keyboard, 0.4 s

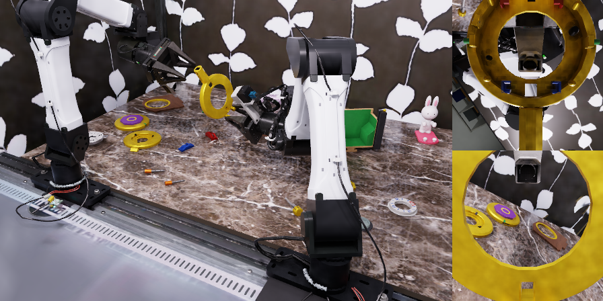R 15 410 944, -80 2 59, 50 -51 70, 35. L -99 292 941, 86 19 -47, 50 -49 71, 42. Camera 527, -1 48 88, 100 1 0

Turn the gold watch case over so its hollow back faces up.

R> a2 f1 s1 x15 L> d21 w1 i2 q2 x1
